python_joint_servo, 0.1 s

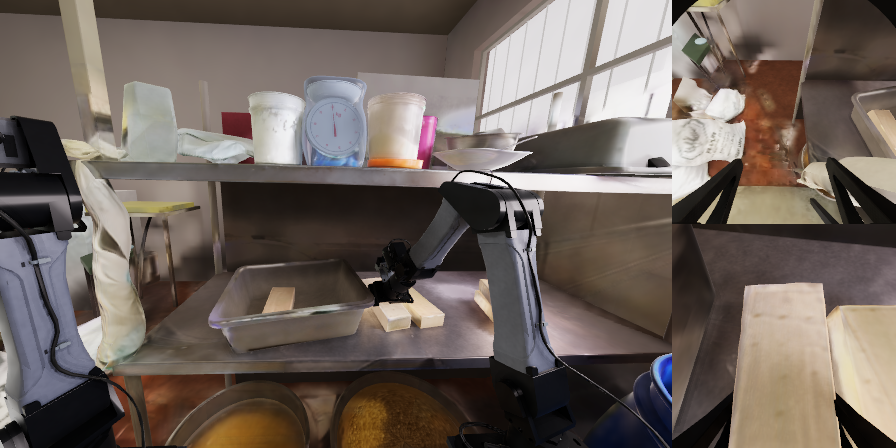R joints 15 107 52 10 4 3, 439 -198 38, 69 13 -72, 18 -98 0, 76. L joints 64 91 95 -60 49 48, 273 589 312, 83 0 -56, 1 -100 1, 92. Camera -249 -4 424, 98 -5 -19, -5 -100 2
right.servo_j([0.265, 1.864, 0.900, 0.179, 0.063, 0.048])
right.gripper.move(0.076)
left.servo_j([1.118, 1.585, 1.659, -1.050, 0.852, 0.837])
left.gripper.move(0.092)

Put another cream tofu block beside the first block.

right.servo_j([0.266, 1.887, 0.876, 0.215, 0.063, 0.048])
right.gripper.move(0.087)
